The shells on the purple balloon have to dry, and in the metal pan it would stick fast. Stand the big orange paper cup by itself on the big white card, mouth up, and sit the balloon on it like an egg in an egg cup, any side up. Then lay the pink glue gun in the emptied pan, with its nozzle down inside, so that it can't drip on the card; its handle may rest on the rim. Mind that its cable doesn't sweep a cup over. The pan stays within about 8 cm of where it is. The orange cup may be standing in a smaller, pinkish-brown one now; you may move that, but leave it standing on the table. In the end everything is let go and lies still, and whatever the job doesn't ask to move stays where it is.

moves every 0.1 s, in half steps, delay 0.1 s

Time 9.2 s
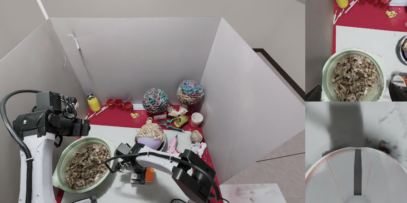C549 R491708301504600497506503600077 L423642331499589545600500501092

R472412517508500512500
R467412522511500516500
R472436519509500516500
R477454516510500514500
R479466514508500512500
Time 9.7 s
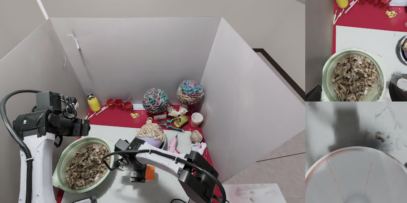C549 R490700302503600497506503600077 L423642331499589545600500501092

R481466513508500512500
R481466513508500512500
R481466513508500512500
R484472511506500509500
R490484508503500505500
R497496504
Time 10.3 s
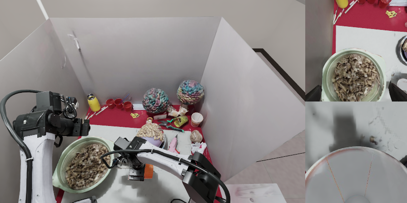C549 R487696304498600500506500600077 L423642331499589545600500501092

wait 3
R500500500500498508500
R501500496499496518500
R504502489496492530500
R514508480491488535500
R515514476487486536500
